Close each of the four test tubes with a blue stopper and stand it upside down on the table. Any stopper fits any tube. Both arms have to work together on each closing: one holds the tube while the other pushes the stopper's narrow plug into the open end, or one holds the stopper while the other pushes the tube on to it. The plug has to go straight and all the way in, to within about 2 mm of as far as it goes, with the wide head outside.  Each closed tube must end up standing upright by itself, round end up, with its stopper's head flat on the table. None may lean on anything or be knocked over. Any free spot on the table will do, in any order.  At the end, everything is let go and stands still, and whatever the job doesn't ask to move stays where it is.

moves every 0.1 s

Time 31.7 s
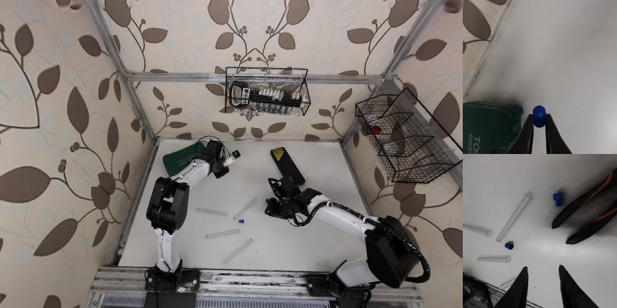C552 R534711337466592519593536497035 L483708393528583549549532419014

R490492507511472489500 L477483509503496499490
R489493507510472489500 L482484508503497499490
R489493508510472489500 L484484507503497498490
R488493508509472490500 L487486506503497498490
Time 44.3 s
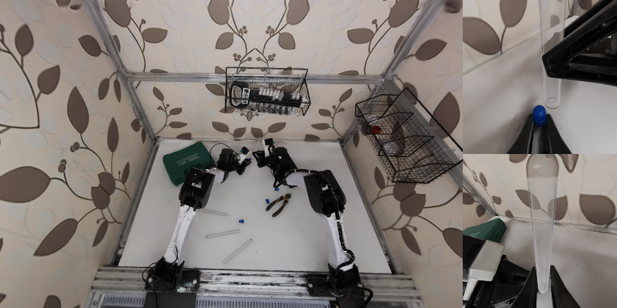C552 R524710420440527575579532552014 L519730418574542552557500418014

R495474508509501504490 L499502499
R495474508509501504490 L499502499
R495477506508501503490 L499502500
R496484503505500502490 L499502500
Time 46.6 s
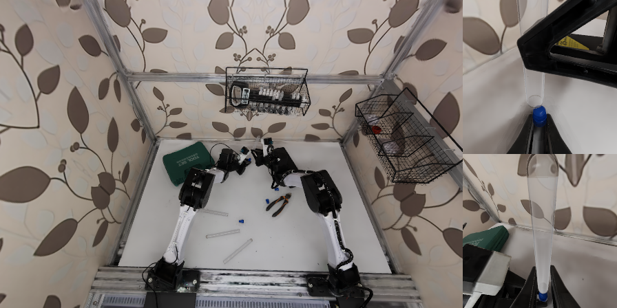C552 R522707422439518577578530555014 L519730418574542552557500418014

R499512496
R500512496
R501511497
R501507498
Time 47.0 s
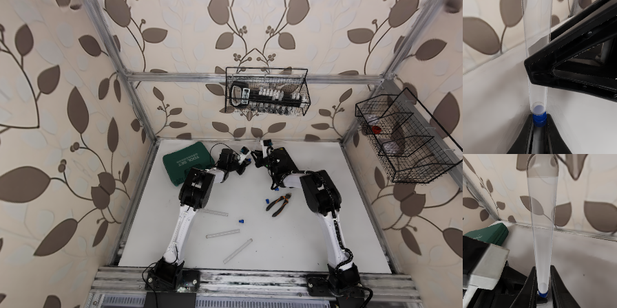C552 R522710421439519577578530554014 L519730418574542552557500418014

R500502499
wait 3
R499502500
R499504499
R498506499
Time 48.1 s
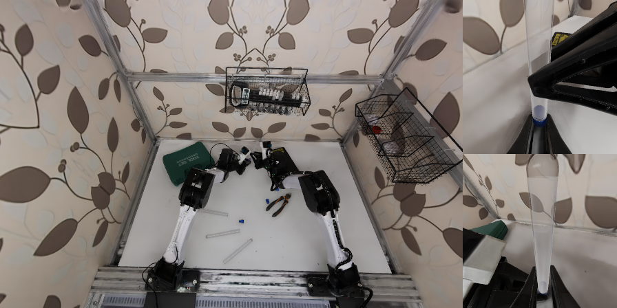C552 R521712421439520577578530554014 L519730418574542552557500418014

hold
hold
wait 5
R498506499
R497512498
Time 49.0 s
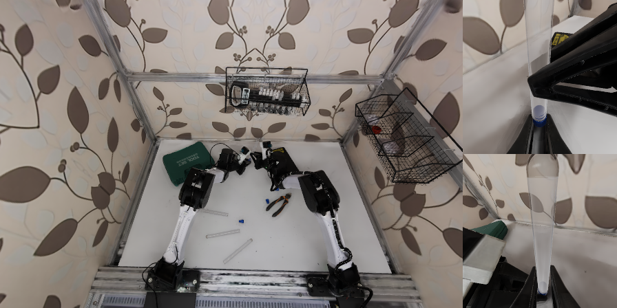C552 R521712421439519577578530554014 L519730418574542552557500418014

R497512498 L501499500500500500527
R497511498 L501499500500500500527
R498510498 L498495498500500500521
R500504499 L493492498
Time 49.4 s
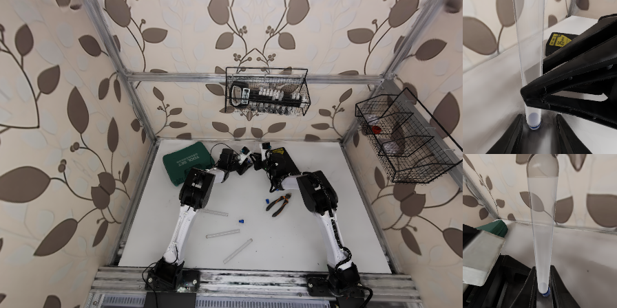C552 R520714421439518577578530555014 L519730417575542551556499417039

R500504499499500499490 L485485492
R500504499499500498490 L479480486
R500503499 L481480490
R498503498502500495490 L480476494505500499500
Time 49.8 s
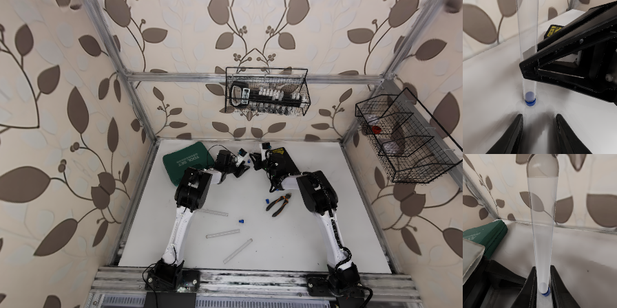C552 R520714421439518577578530555014 L514729412573547549558496418039

R497503497503500492490 L483473496507501498500
R496502496504500491490 L483471495508501498500
R497502496504500491490 L486469498508501497500
R497503496504500490490 L490468501510501497500
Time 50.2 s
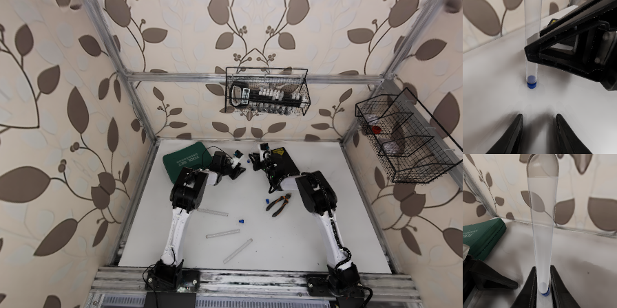C552 R519714420441518578580524555014 L509729408572549548558494419039

R497503495504500490490 L493467502510502497500
R497502495504500489490 L494466503511502496500
R497500496504500490490 L495465504511502496500
R498501496503500491490 L496465506512502496500
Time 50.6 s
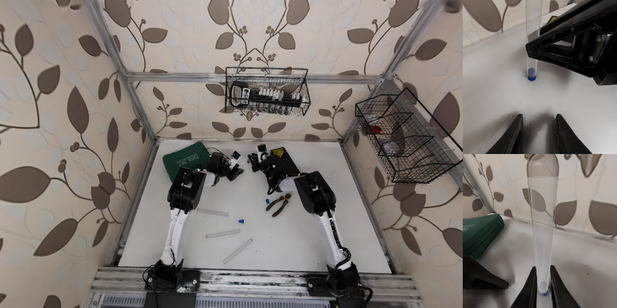C552 R518715419442518580582514556014 L506729406572551548559493419039

R497501495504500489490 L499465508512502496500
R495501494506500486490 L501465509513502496500
R496501494504500488490 L502465510513502496500
R498501495502499491490 L502465510513502496500
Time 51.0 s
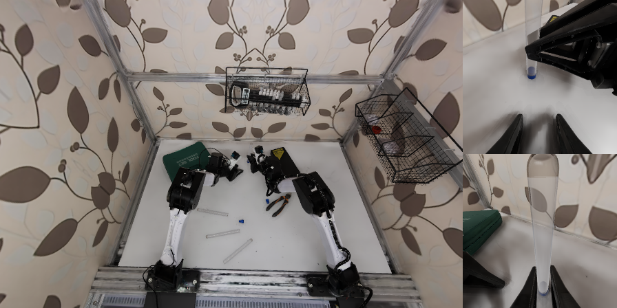C552 R517715419444517581583503556014 L505729405572551548559493419039

R499501496499499494490 L502465510513502496500
R500501496498499495490 L502467510512502496500
R500501497498499496490 L502472509511502497500
R500501497497499496490 L502482507508501498500
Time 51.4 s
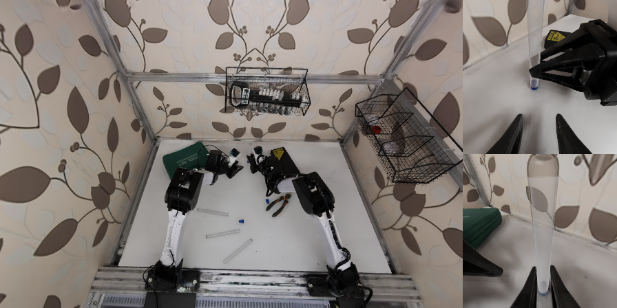C552 R516715418444517581583501556014 L505723407574546550557497418039

R500501497497499497490 L502492504505501499500
R500501498497499498490 L502497502
hold
hold
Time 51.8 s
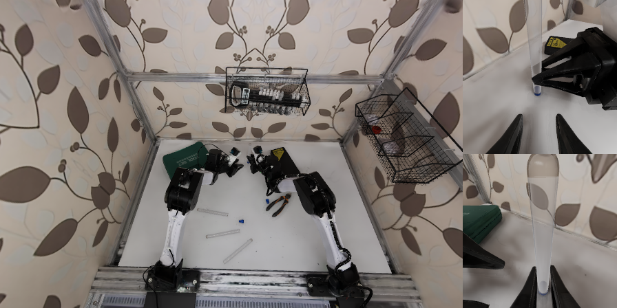C552 R517715418445521581582500557014 L506720408575542551557500418039

L500502500
L500502500
L500502500
L500502500
L500502500
L500502500
L500502500
hold
R500495500500500500539 L497502497492496498500
R501490501500500500539 L494502494485493496500
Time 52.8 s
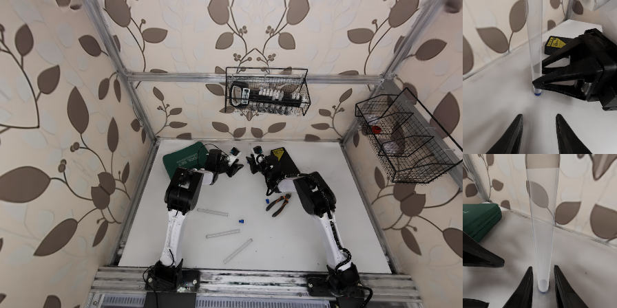C552 R517716418445522580582500557023 L506720408575542551557500418039

R502485499501500501528 L492502490478490494500
R503473499505500503500 L489499487475488494500
R508465492508500504500 L487497485473486494500
R513459486510501505500 L486498483472485494500
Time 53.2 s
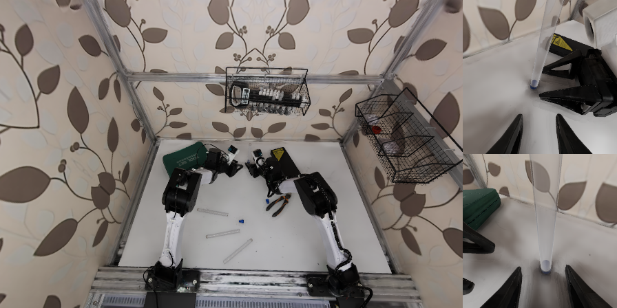C552 R519722413445532577582502557051 L505719405573549548563479425039

R514460485509501499500 L484501480471483495500
R514461489508501493500 L484504478471483495500
R514463493507500488484 L483506475471482496500
R517470491505500484484 L483505475471482496500
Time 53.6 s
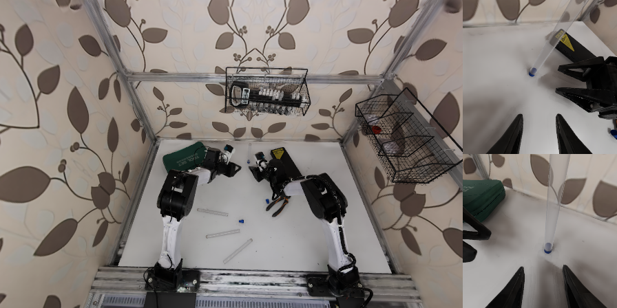C552 R522719405447539575581497559040 L501717399569557545571460442039

R518477490502500481491 L483505473471482496500
R520482489500500480500 L484505472472481496500
R520483488499499479500 L483506470472481497500
R520484487499499479500 L483507468472480498500
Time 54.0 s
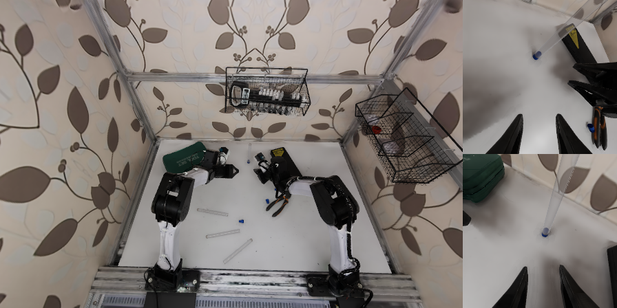C552 R527717399454555570577485562036 L498716391565564540576446464039

R520485487498498479500 L483507467472480498500
R521487488498497479500 L483507466472480499500
R521488488497496479500 L484507464472480499500
R520486489497495479500 L484508463473479500500
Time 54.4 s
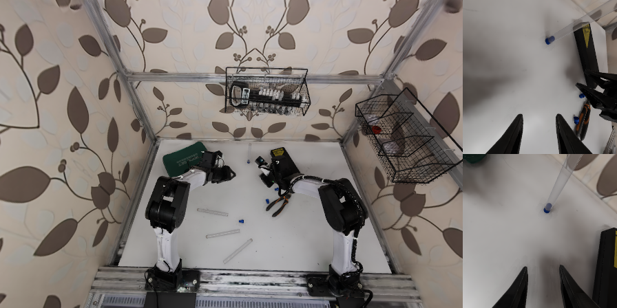C552 R533719392463569563571477567036 L495716384561571536578439487039

R518482492498494480500 L484509461473479500500
R517478495499493481500 L484510461473479501500
R517478495499492481500 L484510461473478501500
R517480495498491482500 L485510460473478502500
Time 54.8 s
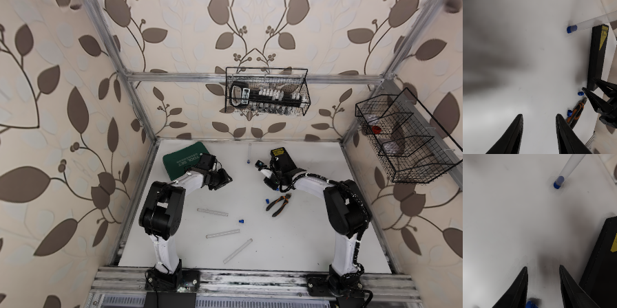C552 R539720385476583550558471576036 L490715374555578530577439518039

R516482494497491482500 L485511458474478503500
R516483495497490482500 L485511458474477503500
R515483495497490483500 L484512458474477504500
R515485496496489483500 L484512459474476504500
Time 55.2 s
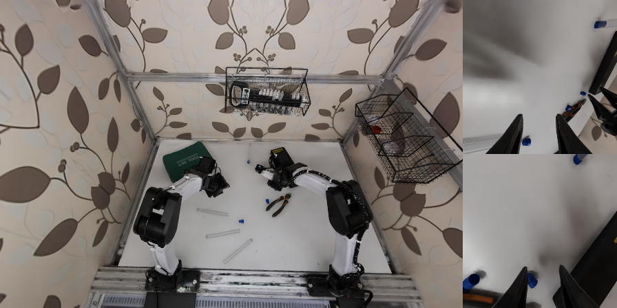C552 R544719379486591539544471585036 L488715365550584523571446544039

R514488496495488483500 L484512460475476505500
R514491496494488483500 L484512459475476506500
R513497495493488483500 L484512460476476507500
R513504494491487483500 L484513461476475508500
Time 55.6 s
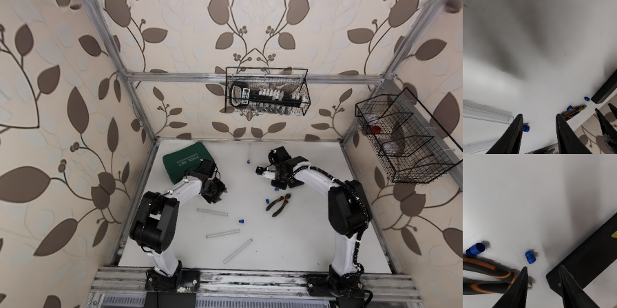C552 R548716376496596529530473592036 L485716357544588517561457567039

R511509494489486483500 L484514463476475508500
R510509495489486483500 L484514464476474509500
R508508497489486484500 L484514465476474510500
R507507499489486485500 L485513467478475510500
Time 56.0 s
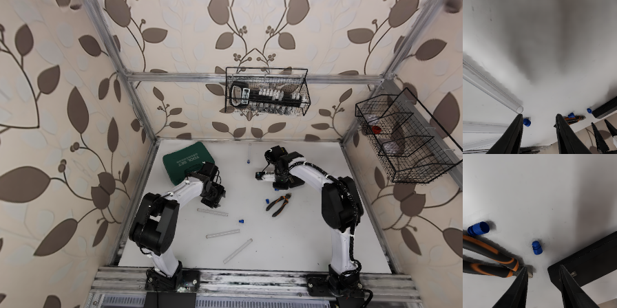C552 R551718373508598517514482597036 L484718351537592509546473584039

R505505501492489488500 L487510473482480509500
R504506501492489489500 L488510476483481509500
R503507501492489489500 L489510479483481510500
R502507504493490490500 L490509481485483510500
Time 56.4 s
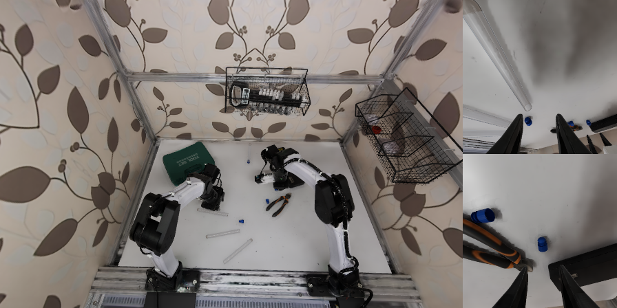C552 R553719372515599508504491599036 L482719347533594504534484593039

R502509504494491492500 L491511483486485509500
R503510503495492493500 L490515483487487509500
R502510503496493494500 L489518483486487509500
R500509505497494495500 L490516484488490509500
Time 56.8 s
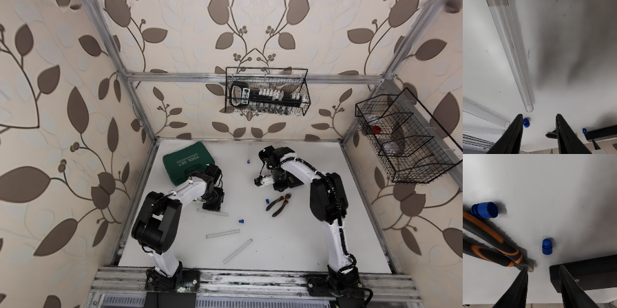C552 R554721371521598502496499600036 L482720346529596501523492597039

R499507506499496496500 L491513485490493508500
R498505507501497497500 L492510487492495507500
R499503507502498498500 L492508488492496506500
R498503508502498498500 L492508488493497506500
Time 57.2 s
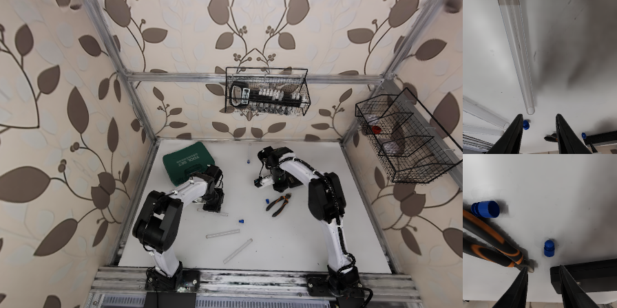C552 R554722371523597500495501600036 L482721345527596500520494598039

R498503508 L492508488493497506500
R498503507 L493507489494498505500
R499503504 L495505492495499504500
R500502503 L497503495497499502500
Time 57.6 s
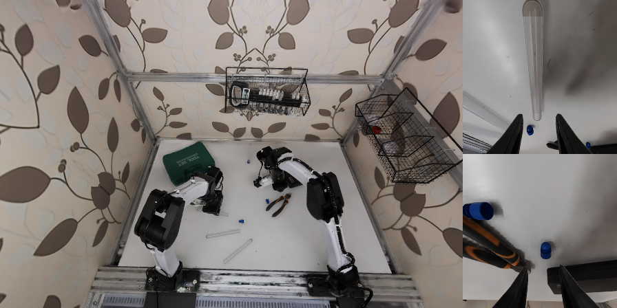C552 R553723372524597501493500600036 L480723343523597495518500598039

R499500503 L499501498
R499500503
R499500502
hold
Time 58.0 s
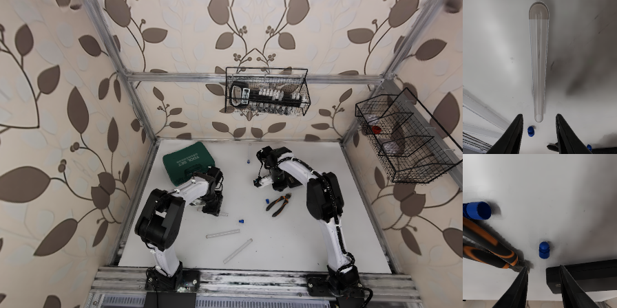C552 R553723372524597502493500600036 L480723342522597495517502598039

hold
hold
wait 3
R502505500 L499505500
R502509500 L498509500
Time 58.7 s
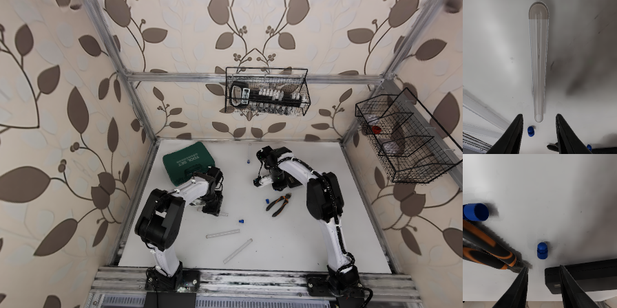C552 R553723373524597503493499600036 L480723342523597495517501598039

R503512500 L497512500
R505514499 L496515498
R505511499 L497513496
R504510499 L498512497
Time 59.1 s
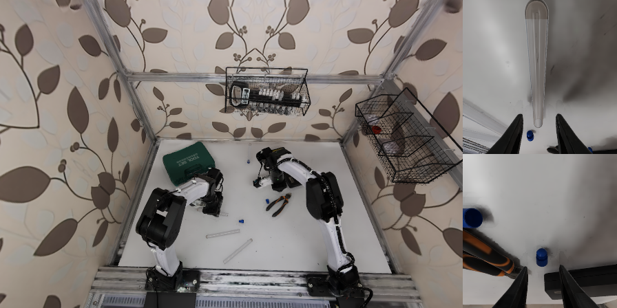C552 R553725373524597503492498600036 L480725342523597495517501598039

R503510498 L498512498
R503512498 L498515497
R503512497 L497514497
R503509498 L497511497
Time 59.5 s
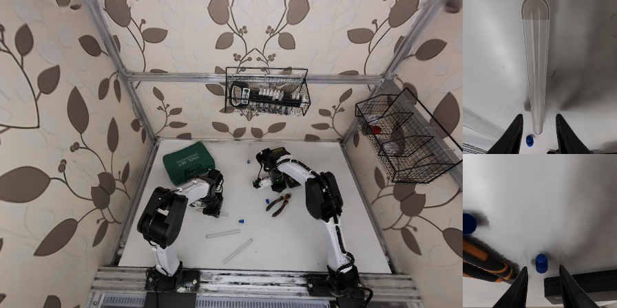C552 R553727373523597504492498600036 L480727342523597495517501598039

R503507498 L498508498
R504505498 L498506497
R504504498 L497506496
R504504497 L497506496
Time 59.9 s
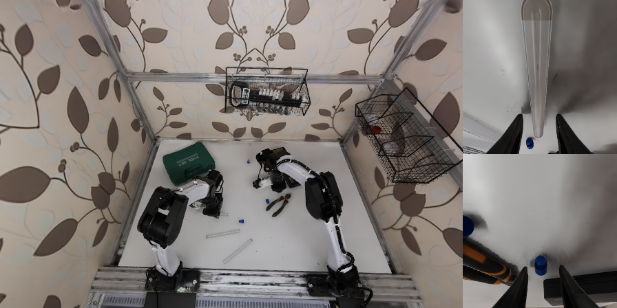C552 R553727373523597504492498600036 L480728342523597495517501598039

R504504497 L498504498
R503504497
R502503498
R502502499
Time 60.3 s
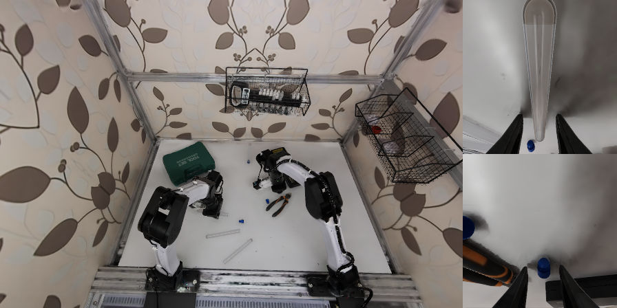C552 R553728372524597503492499600036 L480729342523597495518501598039

hold
hold
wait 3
R500499500
R501499500
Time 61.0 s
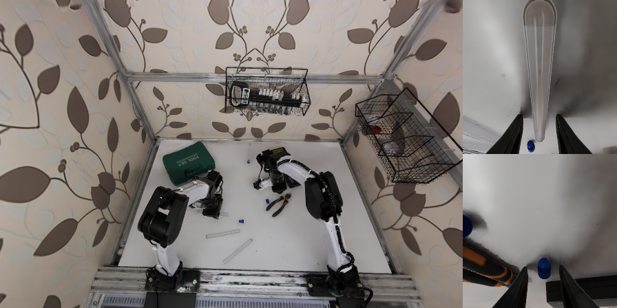C552 R554729372524597502493499600036 L479730342523597495518501598039

R501499500500500501464 L500499500500500500460
R500499500500500501464 L500499500500500500460
R500498500500500501485 L500499500500500500484
R500498501500500501487 L500500500500500500487
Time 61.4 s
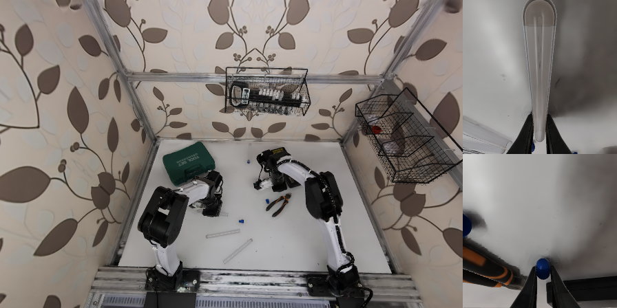C552 R554729372524597502492500600014 L479729342523597495518501598014

R500498501500500500487 L500499500500500500487
R500498501500500500487 L500499500500500500487
R500486501 L500488500
R500474500 L500476500
R498471503504504504490 L501471503505506497490
R495472504508507507490 L504467509512511494490
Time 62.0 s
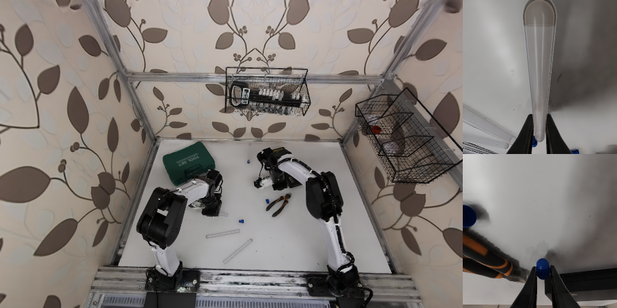C552 R554726373524597502493500600014 L479727341522597493519502598014

R493474504511509509490 L506469514517515491490
R490471508514511512490 L508473515518518490490
R486471512516512514490 L510478517519519490490
R484474514516513515490 L511479520521520491490
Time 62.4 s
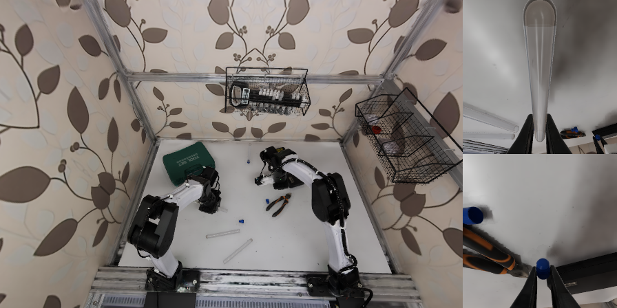C552 R553722373517598509501491600014 L479720344530595505534485593014

R482477514515514516490 L513478525522520491490
R481478515515514516490 L514477529524520491490
R479478516515513517490 L514477532524520491490
R478478517516513518490 L515476534526520492490
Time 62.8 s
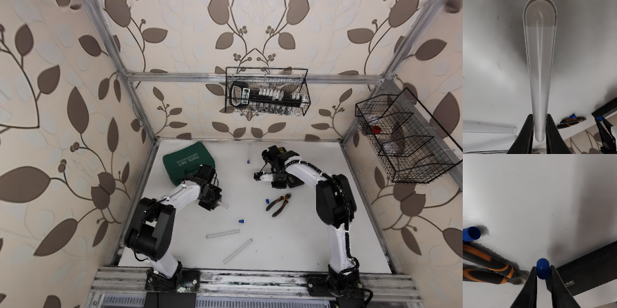C552 R550721375508598517514482597014 L481717350538592514548468582014

R476477519516513519490 L516475536526520492490
R474477520516513519490 L518474538527520493490
R472477521516512519490 L518474540528520493490
R471477522516512520490 L519475543528519494490
